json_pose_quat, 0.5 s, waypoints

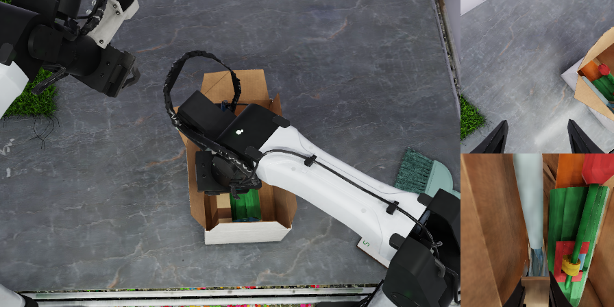R 232 -30 106, 7 11 -99, 8 -99 -10, 22. L 384 137 235, 36 -33 -87, -57 -82 7, 66. Camera 0 -2 850, 36 -6 -93, -2 -100 5
{"right": {"position": [0.232, -0.030, 0.106], "rotation": [0.054, -0.997, -0.036, -0.038], "gripper": 0.022}, "left": {"position": [0.384, 0.137, 0.235], "rotation": [0.109, 0.925, -0.284, 0.228], "gripper": 0.066}}

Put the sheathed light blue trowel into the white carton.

{"right": {"position": [0.235, -0.028, 0.074], "rotation": [0.050, -0.998, -0.036, -0.034], "gripper": 0.000}, "left": {"gripper": 0.065}}
